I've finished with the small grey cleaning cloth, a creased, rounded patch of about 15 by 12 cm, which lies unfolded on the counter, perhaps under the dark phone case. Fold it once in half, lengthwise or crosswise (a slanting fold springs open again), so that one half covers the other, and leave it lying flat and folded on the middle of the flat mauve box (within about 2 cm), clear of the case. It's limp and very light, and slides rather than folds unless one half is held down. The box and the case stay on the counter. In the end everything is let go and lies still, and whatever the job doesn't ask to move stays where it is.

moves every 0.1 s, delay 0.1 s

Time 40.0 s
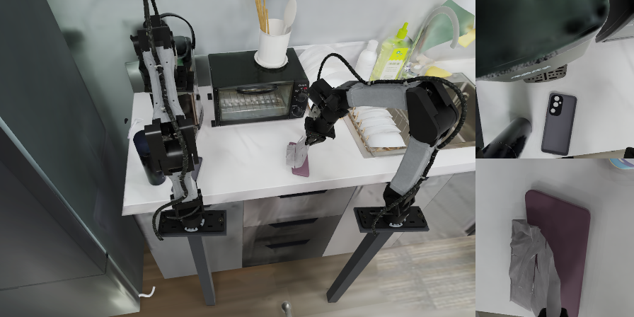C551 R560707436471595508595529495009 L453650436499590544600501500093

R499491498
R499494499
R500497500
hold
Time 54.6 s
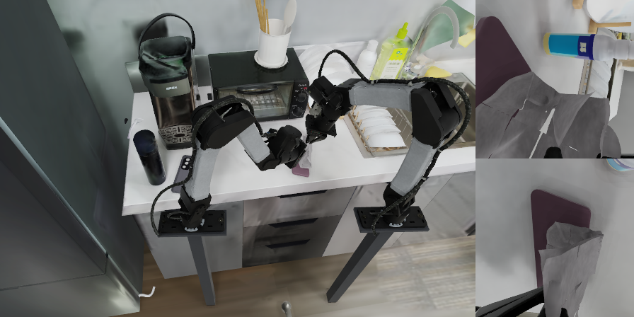C551 R560703436471595510595530496009 L559710434563548561542413526000

R488477498 L493474503
R489479497 L492476502
R490482497 L493481501
R493489496 L495488500
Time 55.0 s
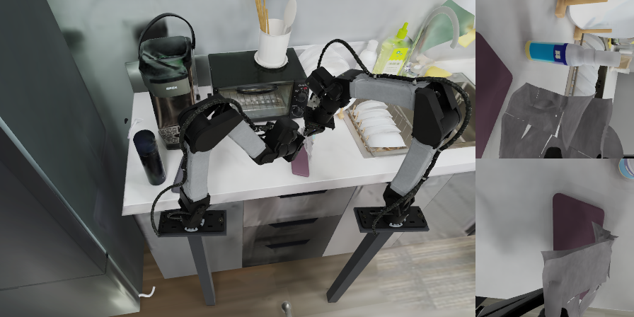C551 R556695437469594511595531497009 L556702436563546562540412525000

R495494496 L497493500
R497500497 L499496500
R498503498 L501498501
R498504498 L501497502
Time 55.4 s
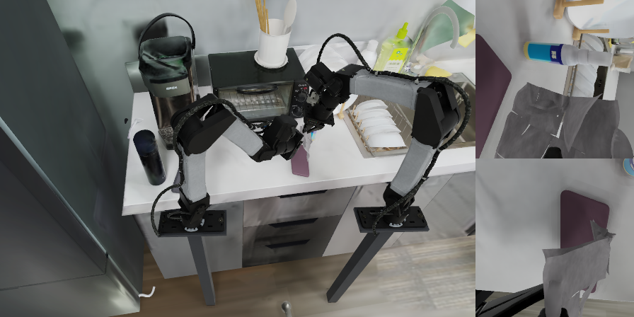C551 R555692436469595511595531496009 L555700435563548561541413526000

R497503499 L502496502
R497503499 L502496503
R497503499 L502495503
R497502500 L502496502
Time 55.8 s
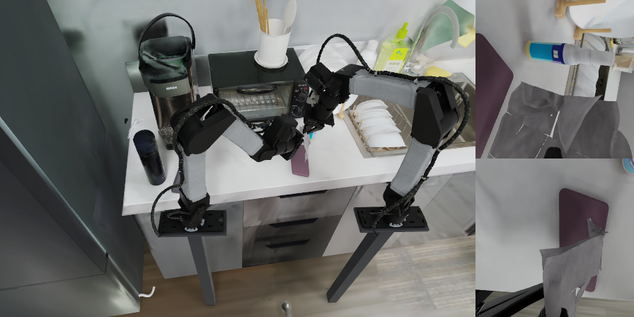C551 R555692436470595510595531496009 L555700435563548561542413526000

R498501501 L501498501
L501497501
L501497501
L501497501
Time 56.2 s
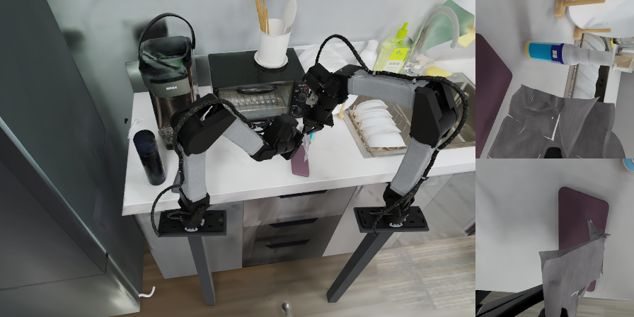C551 R555693435471595509595530496009 L555700435563549561542413526000

L501498501
L501498501
L501498501
L501498501
L501498501
L501498501
L501498501
L501498500
L501498500
L501498500
L501498500
L501498500
L501498500
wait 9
L496498498
L491496495
R499500499500500502500 L478493489
R498499499499499504500 L466492483
R498500498499499504500 L470499485
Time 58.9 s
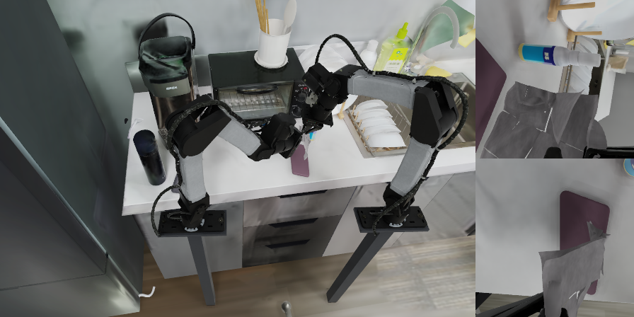C551 R554693436470595511595531496009 L552695434564545562539411524000

R499500496497498506500 L469509484497501504500
R501501495496498508500 L468521483495501508500
R503502495495498509500 L463526481494500510500
R501499496495497514500 L467525483494500510500
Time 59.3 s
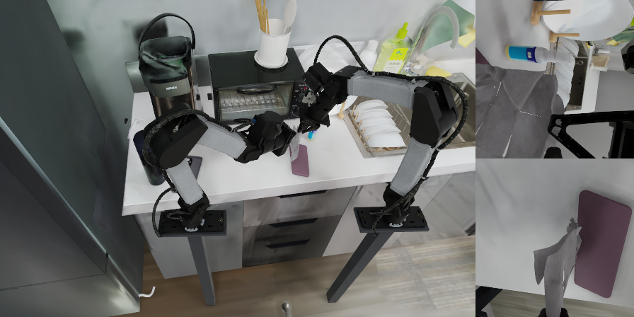C551 R551693436462592509592538497009 L545688431567538564533408521000

R498495497496496518500 L471527485493500510500
R499493496497496515500 L477533488493500511500
R496489496498495518500 L482536490492500512500
R493488496498495520500 L487536492493501512500
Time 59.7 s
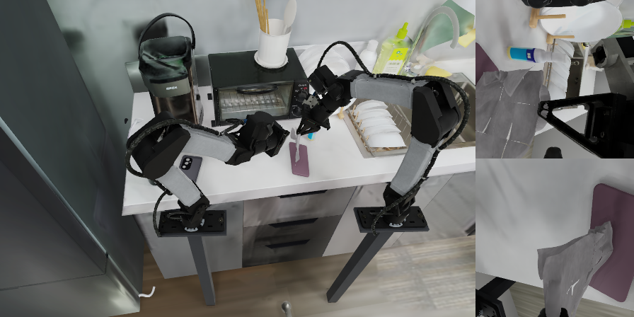C551 R549694436448585503585552496009 L540685428567537564532407520000

R494488495497495523500 L488535493493500511500
R493488496497494523500 L488533493493500511500
R494487496498495520500 L488533494493500510500
R493485497499495520500 L489529494494500509500
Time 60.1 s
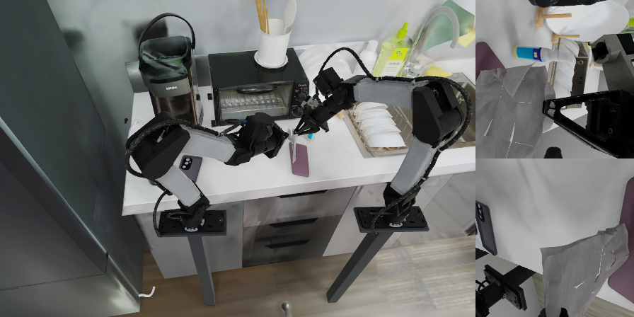C551 R547694436434575498575566495009 L539687428566540563534409521000

R494487496499495520500 L492522496495500507500
R496488497499495517500 L496513498497500505500
R498489497499496514500 L499506499
R500490498500497510500
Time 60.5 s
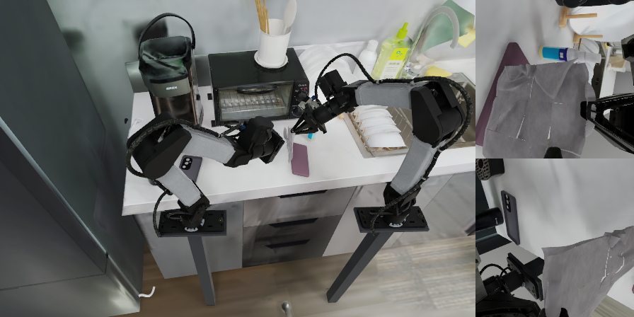C551 R544692436423563494563577496009 L537694426563547561541412526000

R503495497499499506500 L501498501
R505498497499500503500 L501497501
R506499497 L501497501
R506499497 L501497501
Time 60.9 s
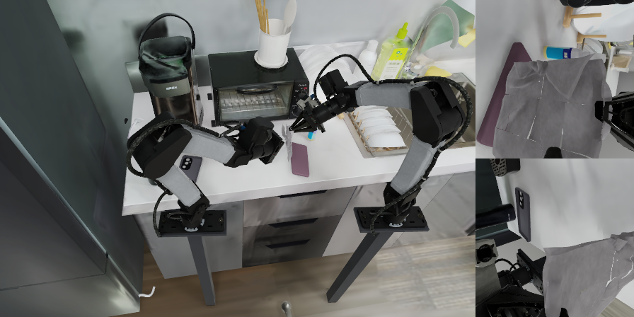C551 R543690436419558493559581498009 L536694426563548561542413526000

R506499497 L501497501
R504497497 L501497501
R502496498 L501497501
R501497499 L501497501
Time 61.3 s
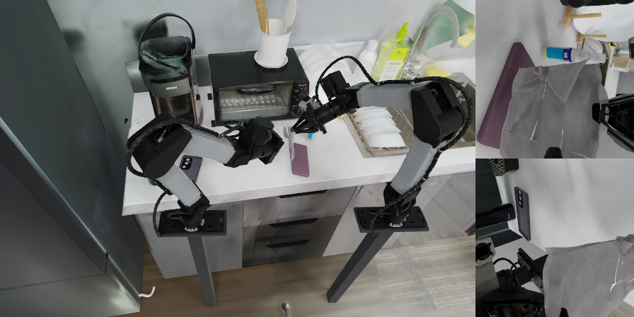C551 R544691435419558493558581496009 L536694426563548561542413526000

L501497501
L501497501
L501497501
L501498501
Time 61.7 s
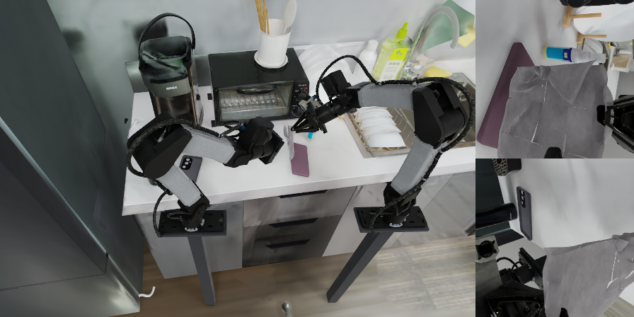C551 R544690435418557493558582497009 L536694426563548561542413526000

L501498501
hold
hold
hold
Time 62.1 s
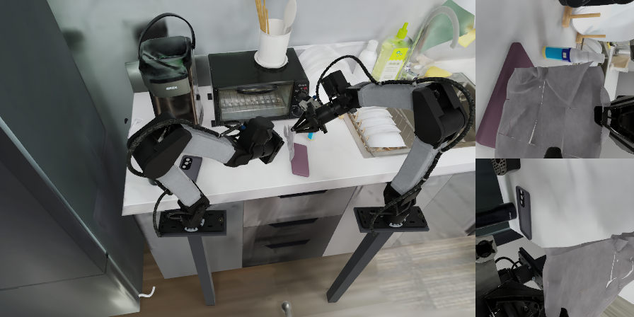C551 R544690435419558493558581496009 L537694426563548561542413526000

hold
hold
hold
hold
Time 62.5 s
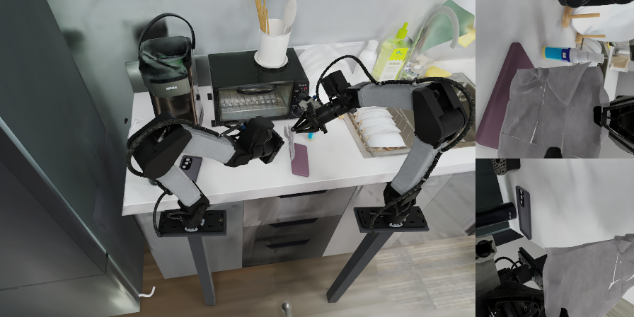C551 R544690435419558493558581497009 L537694426563548561542413526000

hold
hold
hold
hold
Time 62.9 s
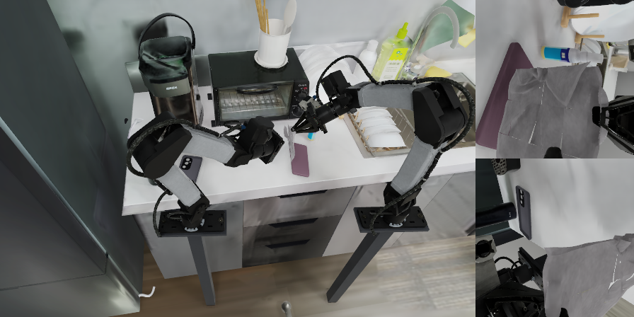C551 R544690435419558493558581497009 L537694427563548561541413526000

hold
hold
hold
hold
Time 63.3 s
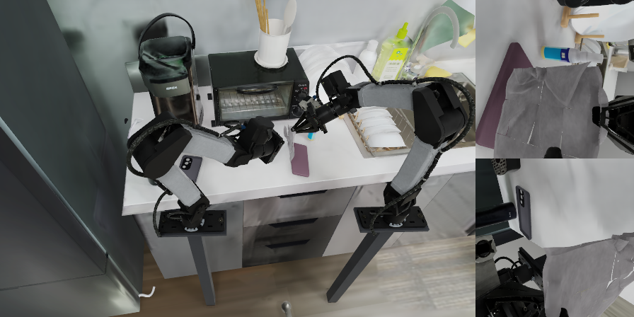C551 R544690435419558493558581497009 L537694427563548561541413526000

hold
hold
hold
hold
hold
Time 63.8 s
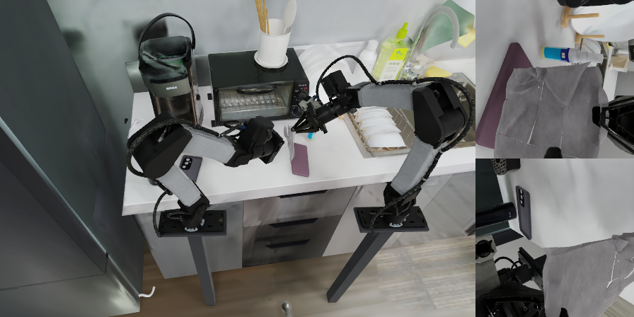C551 R544690435419558493558581497009 L537694427563548561541413526000

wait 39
L494496499500501501500
L488493498500502503500
L476485496500504507500
L468479494500507510500
L467481492500508511500
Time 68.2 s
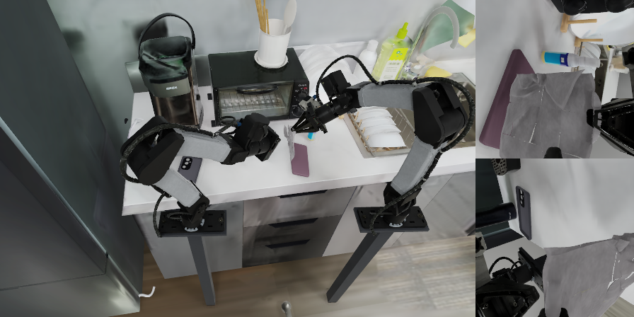C551 R544690435419558493558581497009 L532690428562548562543413525000

L465487489498510514500
L463495485496511517500
L461494484496511518500
L471496483496510514500
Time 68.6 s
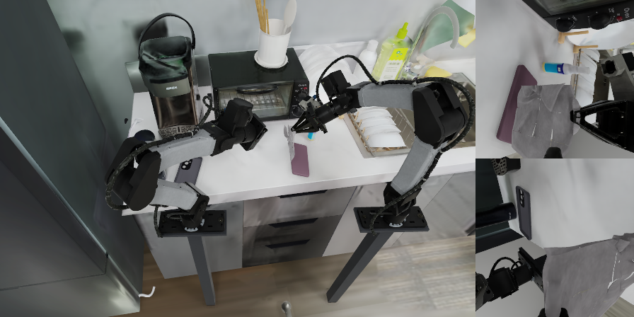C551 R544690435419558493558581497009 L520681429560552561552417521000

R499500500500500498500 L471496482496512515500
R498501499500500497500 L469496483495512516500
R497501499500500495500 L463490485496512517500
R496504497500501491500 L462486484497514517500
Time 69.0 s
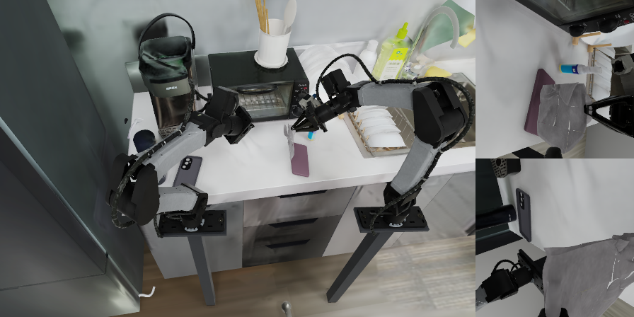C551 R544689436419559494559581497009 L510676428556560557563425518000

R493506495501502488500 L462487483496516518500
R491507494501502487500 L467491482495516518500
R492509494501503484500 L469492481495518518500
R492510496500505481500 L469493480494518519500
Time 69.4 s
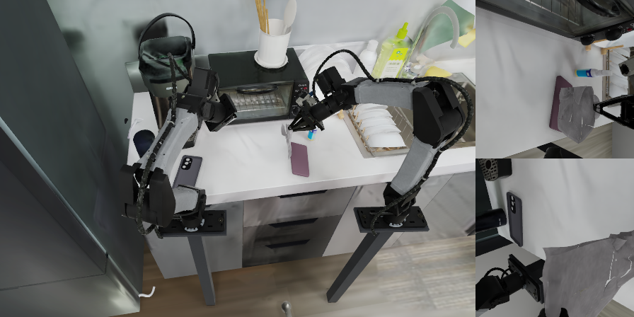C551 R541689436425566497566575500009 L496666429549568555575435512000

R493510496500505481500 L470493481495517517500
R494512496501506479500 L470491481495517517500
R495514496501507476500 L469489481495517517500
R497512496500507480500 L477492482495514513500
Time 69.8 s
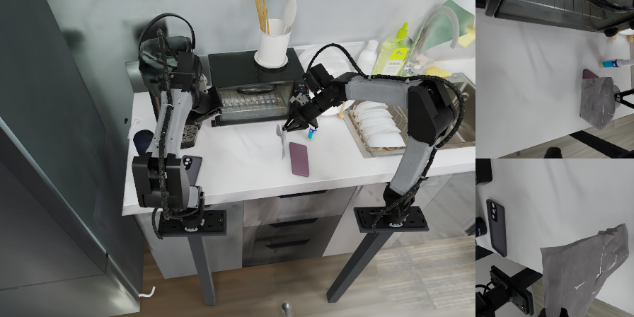C551 R537690436437578501578563501009 L485662429541577548587450505000

R497515495501507478500 L485496483495513510500
R498518494502507475500 L490500482495512507500
R494523494503506472500 L494500486496508505500
R493527492503506471500 L499501488497506502500
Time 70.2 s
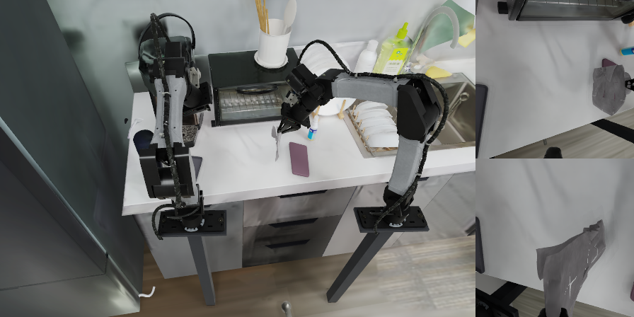C551 R532693436453588506588547500009 L478659427536582543592461498000

R496530492503506469500 L504502489497504500500
R499530493504507469500 L503502491497503499500
R498530493504506471500 L503501492497502499500
R499530491504506473500 L503501492497502499500
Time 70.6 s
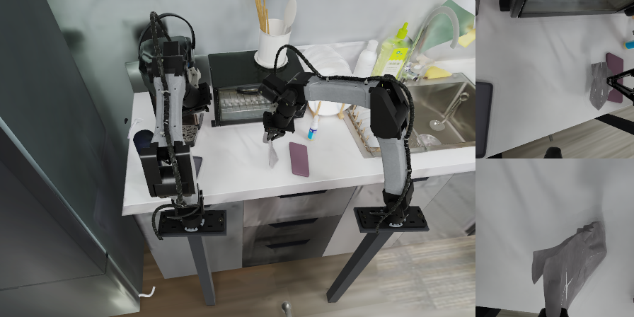C551 R525701435477597510597523501009 L477659426536584542593463495000

R497532490503505478500 L503500494
R495534490502505483500 L503500496
R494534490502504488500 L502500498
R491533491502504491500
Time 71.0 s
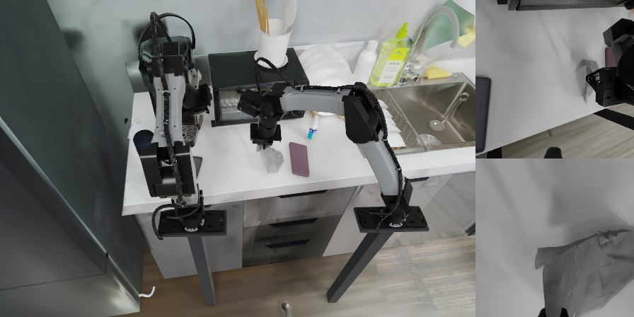C551 R519711433493599513600507499009 L478659425537584539592462495000

R491530491502503494500
R490527493503503496500
R492523494503503497500
R493521495503503498500
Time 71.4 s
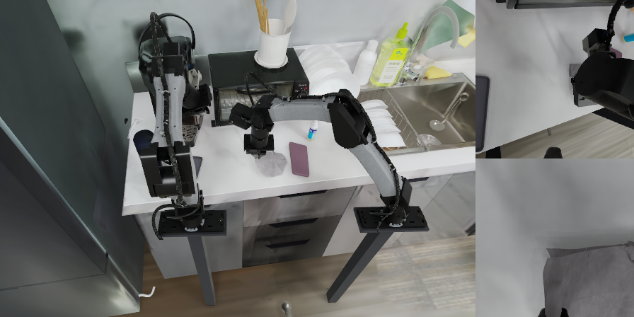C551 R516720431498599513600502498009 L478659424537584539592462495000

R495517496503502498500
R497513496503502498500
R500509496502502497500
R502507496502502497500
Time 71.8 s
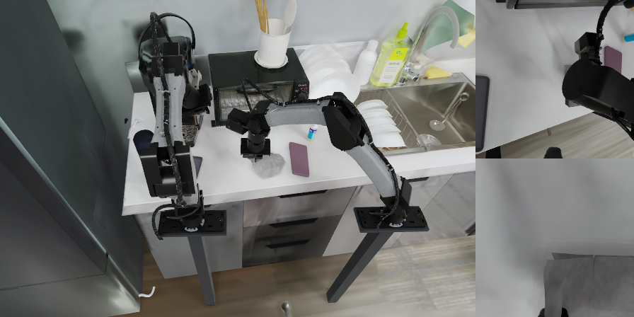C551 R513724431497599515600503498009 L478659424537584539592462495000

R503505495501501496500
R503503494501501496500
R502498492500501496500
R503494489499501496500
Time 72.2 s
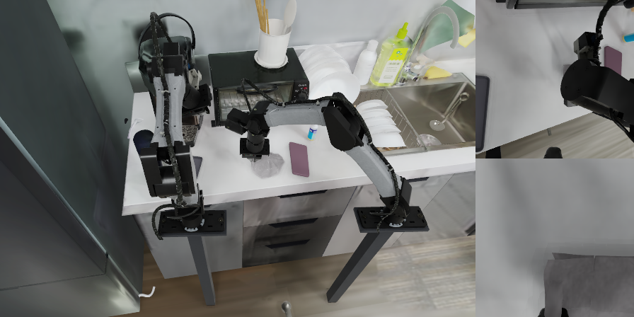C551 R512724431496599516600504497009 L478659424537584539592462495000

R504490486498501495500
R505489484498501495500
R505486483497501495500
R506485483496502496500
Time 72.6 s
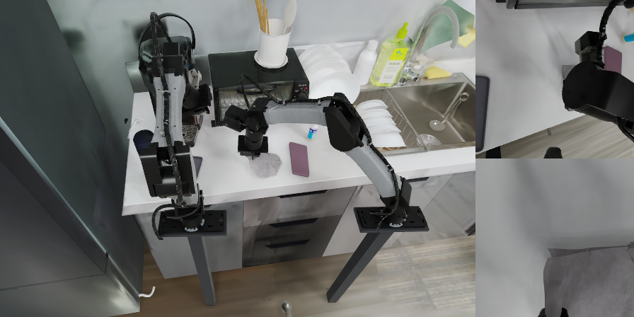C551 R511720430496599516600505498009 L478659424537584539592462495000

R510481485495502498500
R514479486494501500500
R519472489494501503500 L505503500501498498500
R523463493494501507500 L510506500501497496500
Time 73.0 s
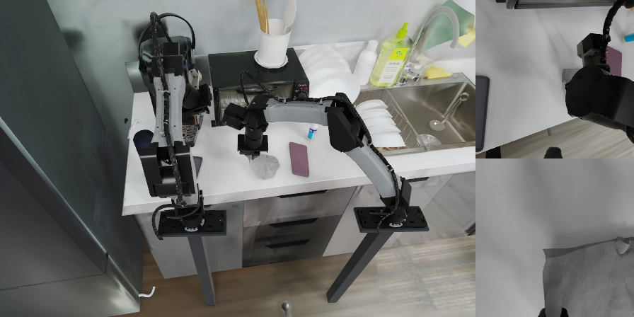C551 R511716427495599512600505498009 L478659425537584539592462495000

R525458498496501511500 L522513500500494491500
R524459503497500514500 L532520499499491486500
R516471501498499511500 L527516500499491487500
R513476501499499513500 L528515503500489486500
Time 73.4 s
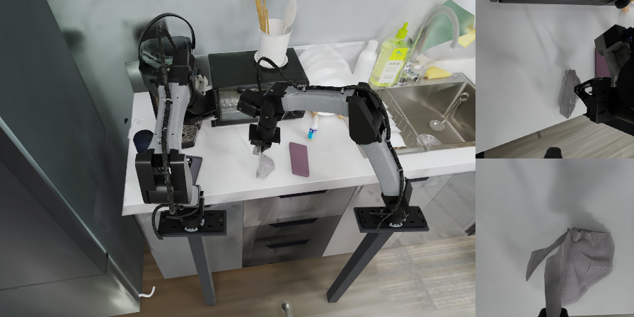C551 R518705428486599508599514495009 L485664423542582539589455497000

R513480502500498514500 L532514507501487484500
R516481501500498514500 L533518505500488484500
R515474506501499517500 L533518507500486483500
R515472509503499519500 L532516511501483483500
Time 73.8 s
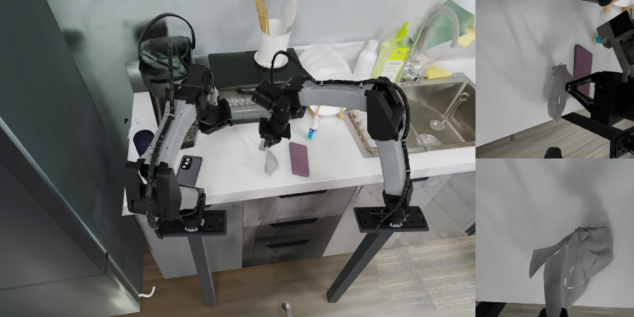C551 R524701429475597506596526495009 L496670422551576541582443503000

R514476506502499518500 L531515511502484484500
R517479505502498515500 L531515514502483484500
R518481504502498513500 L530515518503482483500
R518485502502497511500 L528515518503483484500
